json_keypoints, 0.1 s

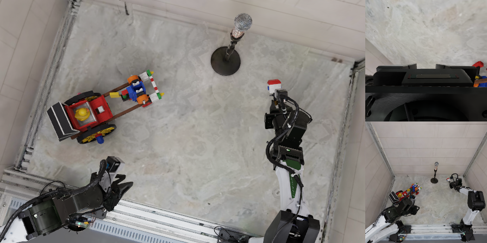R 511 -282 108, 77 16 -61, -31 94 -14, 17. L 137 134 231, 43 -55 -72, 38 83 -41, 30. Camera 236 -15 1139, 13 3 -99, 24 -97 0
{"right": {"points": [418.0, -301.5, 181.7, 516.5, -299.2, 110.7, 504.9, -264.5, 105.3]}, "left": {"points": [84.6, 200.0, 316.5, 146.0, 154.9, 220.5, 127.1, 113.6, 240.7]}}

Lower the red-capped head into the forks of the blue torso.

{"right": {"points": [392.7, -247.5, 220.5, 493.5, -216.7, 162.3, 482.2, -200.1, 155.3]}, "left": {"points": [99.3, 198.9, 318.1, 159.8, 154.0, 220.8, 141.9, 109.1, 245.6]}}
